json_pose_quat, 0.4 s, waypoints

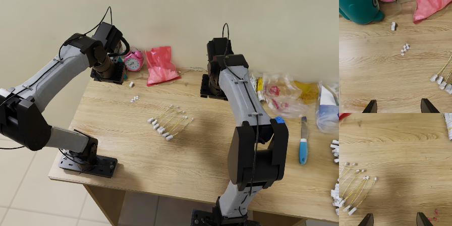R 338 -75 204, 41 10 -91, 26 -97 0, 49. L 253 265 206, 41 11 -90, 24 -97 -1, 50. Camera -244 -178 874, 53 25 -81, 43 -90 0
{"right": {"position": [0.338, -0.075, 0.204], "rotation": [0.026, -0.968, -0.126, -0.215], "gripper": 0.049}, "left": {"position": [0.253, 0.265, 0.206], "rotation": [0.030, -0.968, -0.118, -0.217], "gripper": 0.050}}

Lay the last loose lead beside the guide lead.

{"done": true}
